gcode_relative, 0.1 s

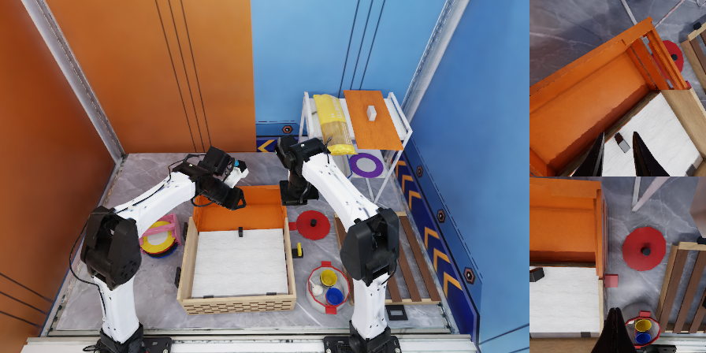R 354 -144 192, 13 -1 -99, 7 -100 2, 0. L 391 32 148, 23 -46 -85, -55 -79 28, 29. Camera -140 -52 891, 65 0 -76, -1 -100 -1

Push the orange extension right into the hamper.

T2 G91 G1 X4.3 Y0.2 Z1.0 A-0.5 B-1.1 C-2.2 S27.7
